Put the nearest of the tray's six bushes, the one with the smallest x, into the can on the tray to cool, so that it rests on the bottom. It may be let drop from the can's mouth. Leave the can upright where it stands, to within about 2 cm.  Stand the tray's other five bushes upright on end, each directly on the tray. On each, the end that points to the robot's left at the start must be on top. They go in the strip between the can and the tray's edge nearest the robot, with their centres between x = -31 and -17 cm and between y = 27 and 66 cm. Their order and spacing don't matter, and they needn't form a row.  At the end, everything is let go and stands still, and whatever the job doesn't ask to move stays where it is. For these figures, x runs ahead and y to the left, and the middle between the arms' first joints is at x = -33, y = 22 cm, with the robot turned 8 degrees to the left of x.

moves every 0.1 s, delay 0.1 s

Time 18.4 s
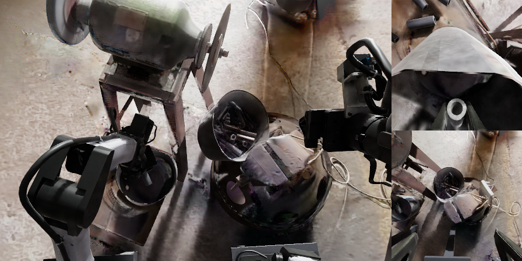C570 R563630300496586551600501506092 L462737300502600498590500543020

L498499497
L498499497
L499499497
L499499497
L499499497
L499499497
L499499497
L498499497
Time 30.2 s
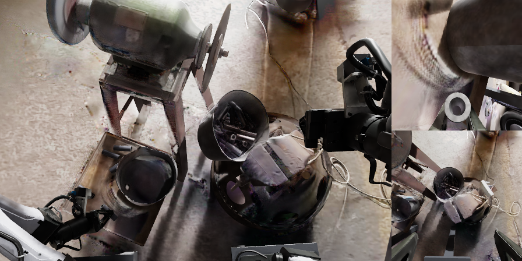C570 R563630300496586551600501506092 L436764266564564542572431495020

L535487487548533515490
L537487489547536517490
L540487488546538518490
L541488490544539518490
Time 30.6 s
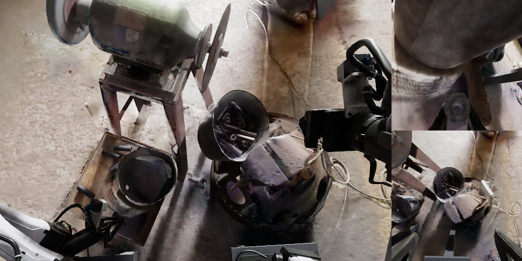C570 R563630300496586551600501506092 L445764262570555545570455445020

L542489491542539517490
L540490493533536512490
L537491495525531507490
L528497497514522502490
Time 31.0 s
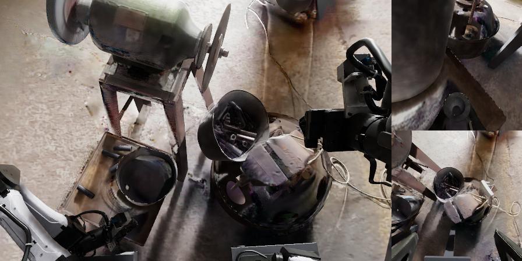C570 R563630300496586551600501506092 L456765261576556533542496410020

L521503496506513498490
L513506497502505497490
L505507503502501497490
L504504503502500497490
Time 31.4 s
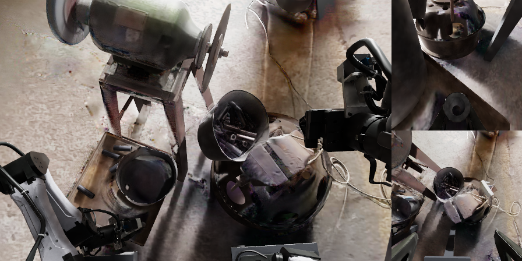C570 R563630300496586551600501506092 L460769259579556526531500405020

L503502503502499497490
L505500501501499496490
L504500502501499497490
L503500503501499497490
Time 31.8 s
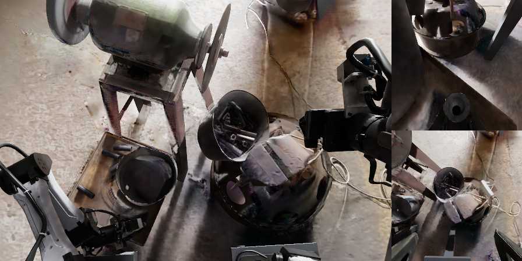C570 R563630300496586551600501506092 L461771259580555526532499405020

L502501502
L501501503
L500501502
hold
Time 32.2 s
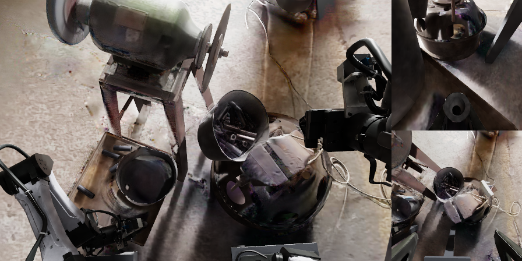C570 R563630300496586551600501506092 L461771260581552528533499406020

hold
hold
hold
hold
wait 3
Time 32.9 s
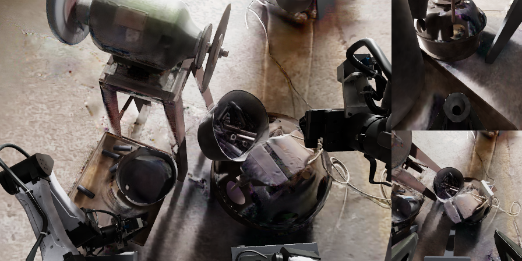C570 R563630300496586551600501506092 L462771260581552528533499405020

L499501501501501501529
L499501501501501501529
L500500500500501501522
L501498498
L501497498
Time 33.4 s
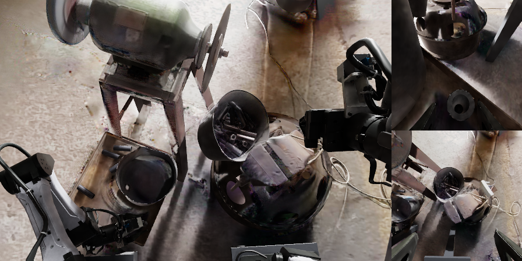C570 R563630300496586551600501506092 L461772260580553527531500405048

L501497499
L495492497499499502500
L489487495497499505500
L475481491490494510500
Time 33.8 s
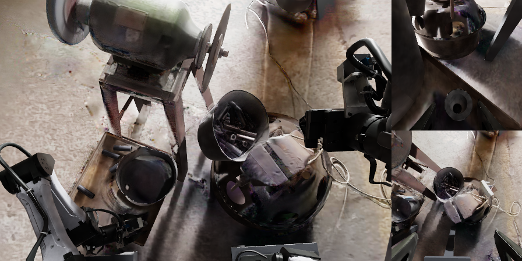C570 R563630300496586551600501506092 L460772259580555525532497405048

L461478492486489513500
L449482495476481509500
L443488497469475503500
L442492505465469500500
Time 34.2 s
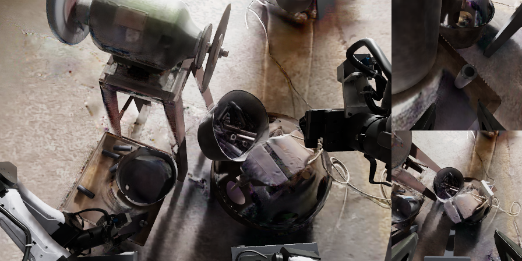C570 R563630300496586551600501506092 L448765257572565525550476417048

L440497513464466501500
L448496519461464501500
L456494520458463501500
L464493524455463502500
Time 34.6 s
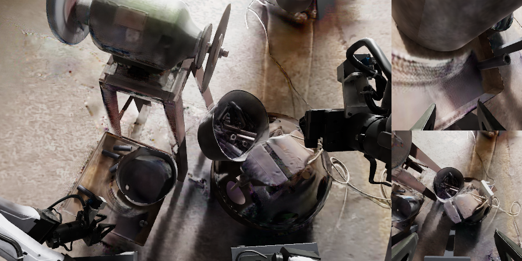C570 R563630300496586551600501506092 L430765263563574522573452451048

L469493527454463503500
L470493530453462505500
L471492529453460507500
L467493531455458511500
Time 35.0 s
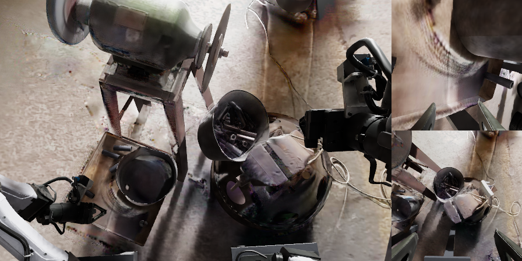C570 R563630300496586551600501506092 L423764272558581502581442503048

L467493531457457515500
L467494528459457518500
L469495525459457519500
L473498518463461517500
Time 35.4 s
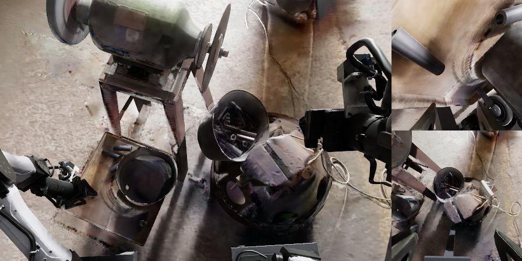C570 R563630300496586551600501506092 L414762283548586486577466554048

L478504512465464515500
L487514502473472511500
L492520499480480509500
L497514494487488505500
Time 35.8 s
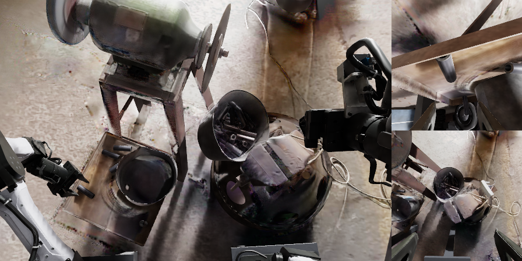C570 R563630300496586551600501506092 L407764289543587476559493581048

L499507492491493503500
L499502493494497502500
L499501494496499501500
L500501493497500501500
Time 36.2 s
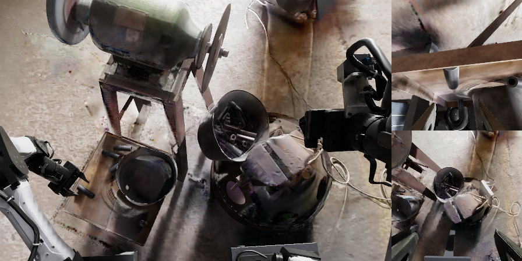C570 R563630300496586551600501506092 L407766289543587475554498584048

L501502492497500500500
L501502492497500500500
L502502492497500500500
L501502492497500500500
L501502492497500500500
L501502492497500500500
L501502492497500500500
L501502492497500500500
L502501493497500500500
L501500494
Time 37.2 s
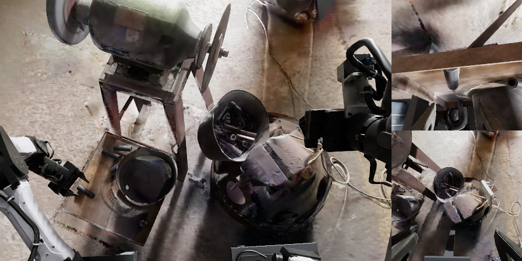C570 R563630300496586551600501506092 L407766288543587474554499584048

L501500495
L501500496
L502500496
L502500496
L502500496
L502500496
L502500496
L502500496
L502500496
L502500497
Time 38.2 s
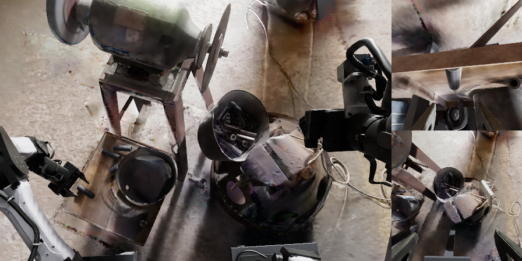C570 R563630300496586551600501506092 L407766288543586473554500584048

hold
hold
hold
L500508498500500500490
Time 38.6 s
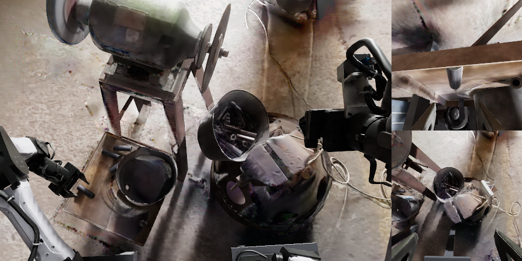C570 R563630300496586551600501506092 L408766287543586473554500584048

L500515497500500500490
L500522497500500500495
L497524503
L493520509503500502500
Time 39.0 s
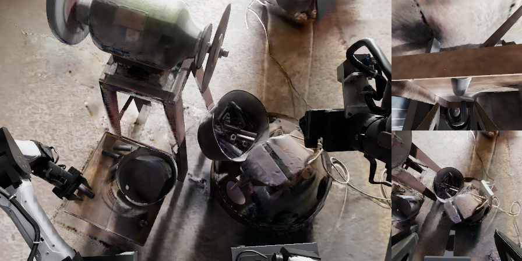C570 R563630300496586551600501506092 L410772283545584469554502584039

L491517512504500503500
L491513512504500503500
L492510511504500502500
L493506510503500502500
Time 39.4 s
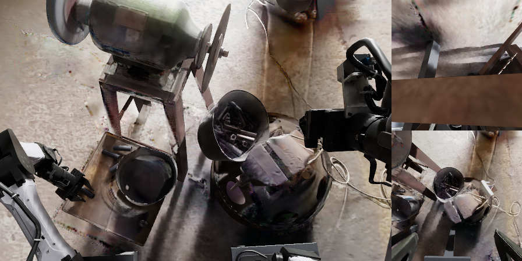C570 R563630300496586551600501506092 L410776284545584469554502584039

L493504511504500502500
L493502511504500502500
L493502510504500502500
L493502510504500502500
L493502510504500502500
L493502510504500503500
L493502510503500503500
L493502510503500502500
L492502510504500502500
L492502510504500502500
L493502510504500502500
L493502511504500502500
L493502510504500502500
L493502510504500503500
L493502510503501503500
L493502510503500502500
L492502510504500502500
L492502511504500502500
L493502511504500502500
L493502511504500502500
L493502510504500502500
L493502510504500503500
L493502510503500503500
L493502510503500502500
L492502510504500502462
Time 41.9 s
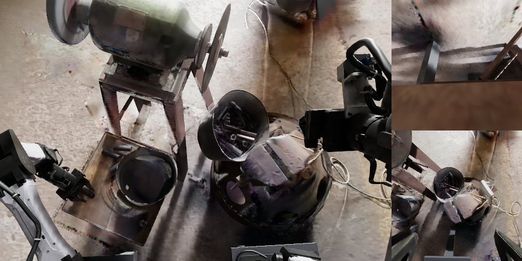C570 R563630300496586551600501506092 L410777284545584469554502584039

L492502510504500502462
L493502510503500502482
L493502510503501502481
L493502510503500502481
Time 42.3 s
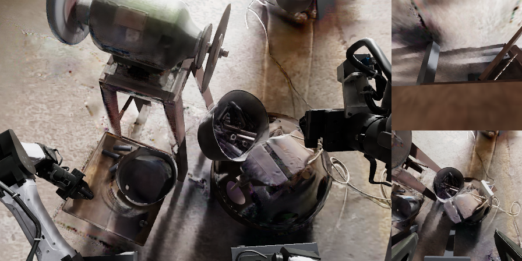C570 R563630300496586551600501506092 L410777284545584470554502584020

L493493509504500502490
L494485509504501502490
L499472506511506500490
L502461507519512499490
L505460512534521496490
L510467515546528493490
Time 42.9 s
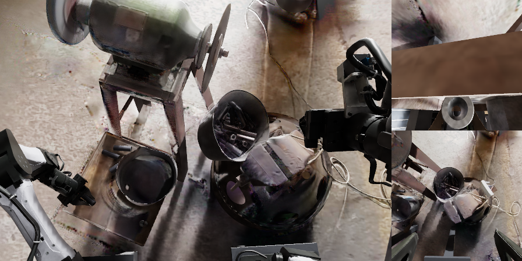C570 R563630300496586551600501506092 L413771279543587474562493579020

L519476508551533490490
L525481501552535488490
L527483502555535490490
L525483506559535492490
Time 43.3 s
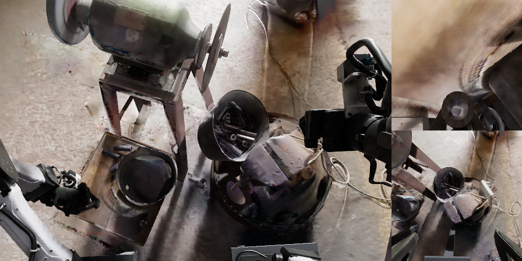C570 R563630300496586551600501506092 L422769274548588501578457545020

L525482508561533495490
L527484508563532497490
L534488503562533501490
L543489495560533504490
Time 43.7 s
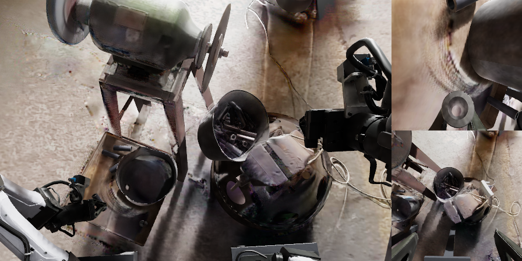C570 R563630300496586551600501506092 L429768273554577533583445491020

L543487496558533509490
L540486498558531514490
L534486500552527516490
L532487499545523515490
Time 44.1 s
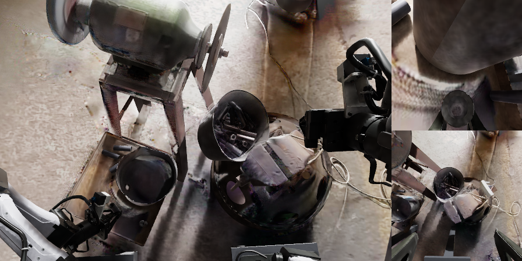C570 R563630300496586551600501506092 L441769269559563550578473443020

L523494501532515510490
L516501502522510506490
L509503505514506502490
L501504510512504501490
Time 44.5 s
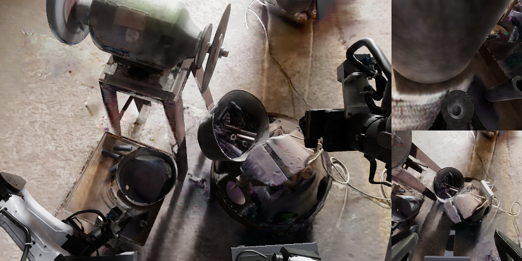C570 R563630300496586551600501506092 L448772266560558555572492431020

L496502513511502500490
L496501513510501500490
L497499511510501500490
L498499510508501499490
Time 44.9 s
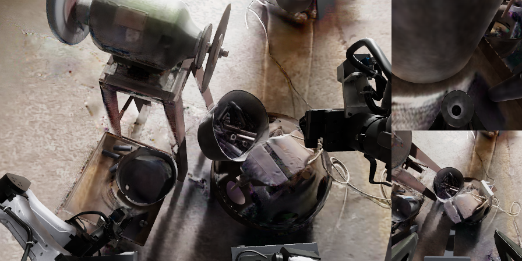C570 R563630300496586551600501506092 L448774267560557556571495430021

L496501510507501500490
L495503510507501501490
L494503510507501502490
L493503509506501503490
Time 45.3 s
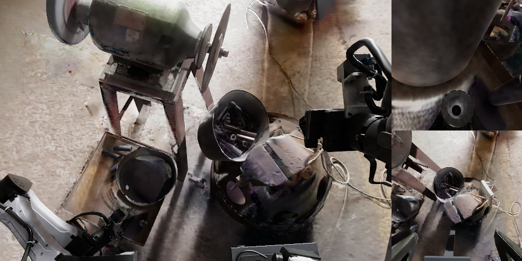C570 R563630300496586551600501506092 L449774267561554558571495430021

L493503508505501503490
L493503508505501503490
L493503508505501503490
L493503508505501504490
L493504508505501504490
L493504507504501503490
L493503507504501503529
L492504508505501504529
L492504507504501504522
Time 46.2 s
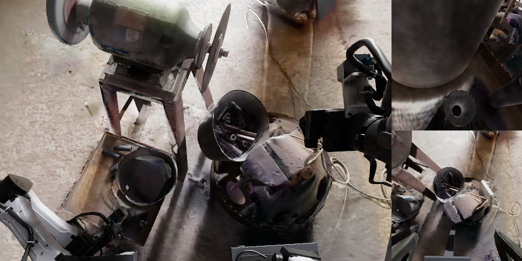C570 R563630300496586551600501506092 L449774268562552559571495430047

L493504506504502505500
L493504506504502505500
L493504506504502505500
L489501503502502506500
L485497499500502508500
L475492496496503510500
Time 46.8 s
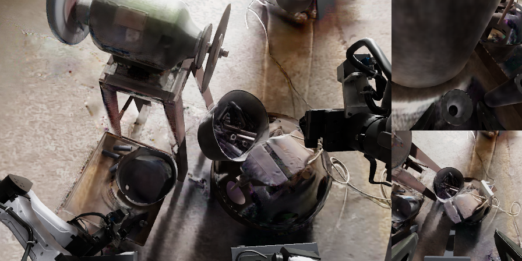C570 R563630300496586551600501506092 L450774265563554556570490430048

L465486496493503511500
L456483501483497507500
L451484506474491502500
L454485514468482496500
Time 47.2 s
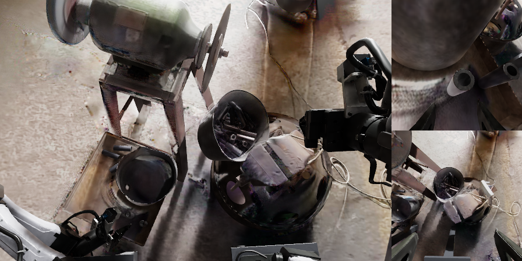C570 R563630300496586551600501506092 L442769262563565543572474435048

L457487522465473493500
L463488529466466490500
L467488536467462489500
L471488540469459491500
